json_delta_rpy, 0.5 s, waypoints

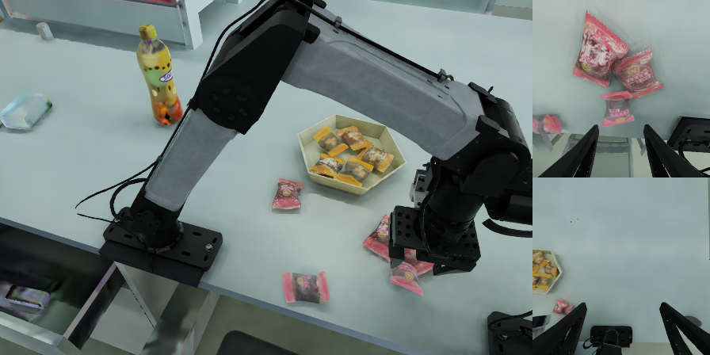R 271 -353 307, 45 1 -89, 2 -100 0, 95. L 50 -93 64, 0 0 -100, 10 -99 0, 59. Camera -279 25 551, 64 22 -73, 32 -95 -1

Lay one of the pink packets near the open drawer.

{"right": {"position": {"x": 0.0, "y": 0.1, "z": 0.1}}, "left": {"position": {"x": 3.6, "y": 4.3, "z": -40.4}, "rotation": {"roll": 0.4, "pitch": 0.3, "yaw": 1.3}, "grip": 0.57}}
